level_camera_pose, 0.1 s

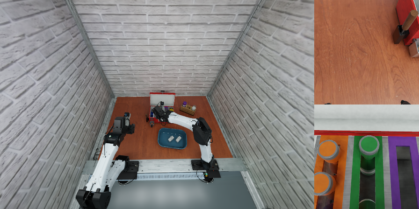R 43 778 528, 2 71 71, 100 0 -2, 23. L -207 705 367, 8 71 70, 99 0 -12, 60. Camera 906, 0 77 63, 100 0 0
R511694382502571571600500498023 L448676342508571570599500488060

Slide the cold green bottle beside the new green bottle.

R511694383501571570600500498000 L448676342508571570599500489060
